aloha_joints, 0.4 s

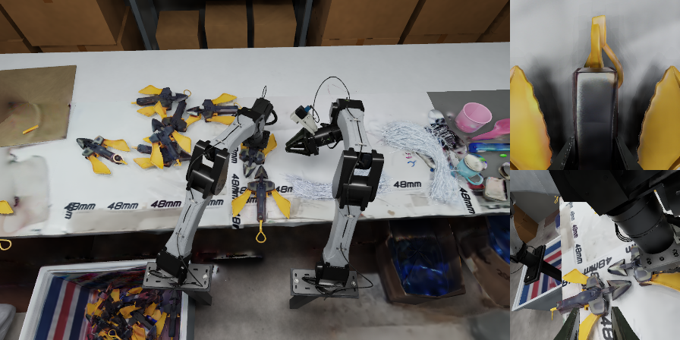R joints -4 125 111 -94 -62 -80, 384 -105 185, -9 89 -44, 88 -14 -46, 30. L joints -25 144 125 -55 -4 -13, 504 4 17, 28 -6 -96, -20 -98 0, 35. Camera -154 -6 969, 49 1 -87, 4 -100 1
[-0.443, 2.512, 2.187, -0.964, -0.068, -0.227, 0.38, -0.063, 2.186, 1.934, -1.638, -1.086, -1.392, 0.33]

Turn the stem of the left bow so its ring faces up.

[-0.443, 2.502, 2.247, -1.036, -0.069, -0.227, 0.00, -0.063, 2.186, 1.934, -1.638, -1.086, -1.392, 0.33]
